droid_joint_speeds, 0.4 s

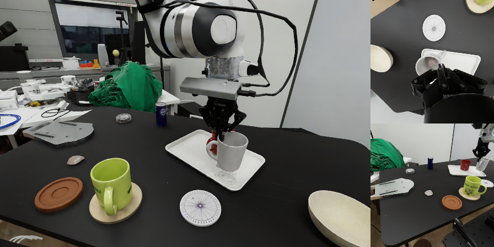R joints -5 25 -22 -126 11 151 -10, 492 -274 136, -2 -6 -100, 43 90 -6, 7. Camera 33 -261 392, 89 17 -43, 20 -98 3

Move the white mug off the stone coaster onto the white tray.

[0.01, 0.20, -0.02, 0.22, 0.13, -0.07, 0.32, 0.99]
